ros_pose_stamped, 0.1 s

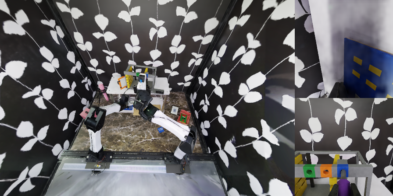R 355 -41 502, 98 -17 14, -17 -99 -1, 18. L 509 158 75, 75 3 -66, -66 -2 -75, 0. Camera -125 -57 908, 64 0 -77, 2 -100 2
right_pose: {position: {x: 0.3554, y: -0.0410, z: 0.5024}, orientation: {x: 0.651, y: -0.059, z: 0.754, w: 0.061}}
right_gripper: {position: 0.0176}
left_pose: {position: {x: 0.5094, y: 0.1580, z: 0.0748}, orientation: {x: -0.655, y: 0.634, z: -0.285, w: 0.296}}
left_gripper: {position: 0.0000}

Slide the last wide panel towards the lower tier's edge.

right_pose: {position: {x: 0.3565, y: -0.0401, z: 0.5004}, orientation: {x: 0.651, y: -0.058, z: 0.754, w: 0.066}}
right_gripper: {position: 0.0000}
left_pose: {position: {x: 0.4806, y: 0.1530, z: 0.0733}, orientation: {x: -0.657, y: 0.640, z: -0.279, w: 0.286}}
